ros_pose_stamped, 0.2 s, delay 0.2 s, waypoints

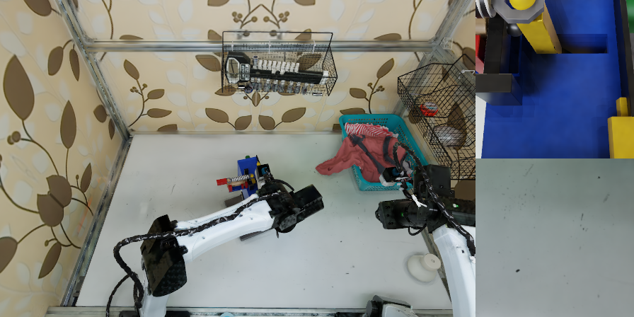R 238 -329 213, 46 5 -89, 11 -99 0, 27. L 280 -3 202, 65 17 -74, 25 -97 0, 65. Camera -120 54 893, 63 2 -78, 1 -100 -2
right_pose: {position: {x: 0.2382, y: -0.3290, z: 0.2132}, orientation: {x: -0.969, y: -0.056, z: -0.239, w: 0.014}}
right_gripper: {position: 0.0266}
left_pose: {position: {x: 0.2800, y: -0.0029, z: 0.2016}, orientation: {x: -0.925, y: -0.119, z: -0.358, w: 0.048}}
left_gripper: {position: 0.0653}

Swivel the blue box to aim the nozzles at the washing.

right_pose: {position: {x: 0.2385, y: -0.3291, z: 0.2131}, orientation: {x: -0.969, y: -0.057, z: -0.241, w: 0.013}}
right_gripper: {position: 0.0268}
left_pose: {position: {x: 0.2821, y: -0.0048, z: 0.2019}, orientation: {x: -0.917, y: -0.121, z: -0.375, w: 0.054}}
left_gripper: {position: 0.0629}
